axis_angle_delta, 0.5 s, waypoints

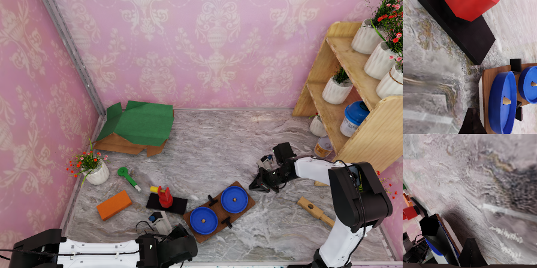R 301 -126 31, 2 67 -74, -15 -73 -67, 0. L 137 133 30, 64 -28 -72, 40 -69 61, 0. Camera -117 69 891, 62 0 -78, 0 -100 0

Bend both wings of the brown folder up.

right position: 0.8 1.1 0.2; rotation: 0.34 -0.59 0.73 8.1
left position: 0.4 0.1 0.4; rotation: -0.08 -0.95 0.31 1.6
